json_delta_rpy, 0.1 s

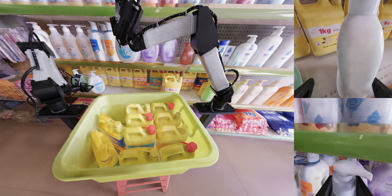R 269 93 535, 98 10 18, 9 -99 3, 36. L 393 506 97, 84 -50 -23, -51 -86 1, 94. Camera -326 -5 495, 79 -5 -61, -5 -100 2

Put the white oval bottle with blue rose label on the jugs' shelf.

{"right": {"position": {"x": -11.5, "y": -1.5, "z": 1.5}, "rotation": {"roll": 0.3, "pitch": -0.5, "yaw": 1.6}, "grip": 0.00}, "left": {"position": {"x": -6.0, "y": 2.5, "z": 4.0}, "rotation": {"roll": 0.4, "pitch": 0.2, "yaw": 0.3}}}
